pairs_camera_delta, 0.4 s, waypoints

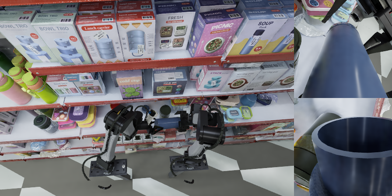R 201 158 1076, -45 14 88, 4 99 -13, 92. L 81 176 1044, 93 2 38, 31 53 -79, 75. Camera 1181, -2 -50 -87

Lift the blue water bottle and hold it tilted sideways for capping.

R: position x=+19 y=+4 z=-45 rotation rx=-2.1 ry=-0.8 rz=-0.9 grip=+1 | L: position x=+3 y=-4 z=-7 rotation rx=+1.9 ry=+1.8 rz=+0.5 grip=-21
